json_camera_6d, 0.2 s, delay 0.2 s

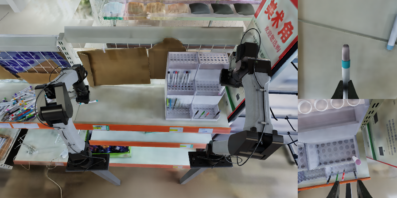R 356 -79 767, 9 10 99, 98 15 -10, 28. L -367 16 973, -6 56 82, -20 -82 54, 9. Camera 888, -1 -54 -84
{"right": {"position": [0.356, -0.079, 0.767], "rotation": [0.164, -0.983, 0.083, 0.983, 0.155, -0.102], "gripper": 0.028}, "left": {"position": [-0.367, 0.016, 0.973], "rotation": [-0.978, 0.130, -0.161, -0.198, -0.816, 0.543], "gripper": 0.009}}

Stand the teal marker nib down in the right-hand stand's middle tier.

{"right": {"position": [0.232, -0.059, 0.732], "rotation": [0.173, -0.985, 0.027, 0.979, 0.175, 0.108], "gripper": 0.034}, "left": {"position": [-0.271, -0.006, 0.886], "rotation": [-0.966, 0.194, 0.169, -0.102, -0.891, 0.443], "gripper": 0.000}}
